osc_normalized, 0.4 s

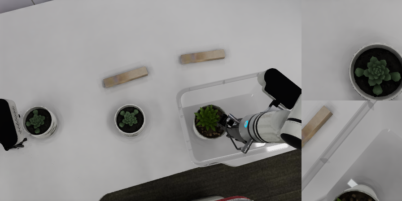R 244 -185 104, 16 14 -98, -73 -65 -21, 21. L 380 320 45, 22 -19 -96, -97 -7 -21, 57. Camera 152 25 986, 23 -6 -97, -23 -97 0

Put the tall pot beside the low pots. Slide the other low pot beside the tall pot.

[0.003, 0.000, -0.023, 0.000, 0.000, 0.000, 0.30, 0.003, -0.038, -0.021, 0.000, 0.000, 0.000, -0.76]
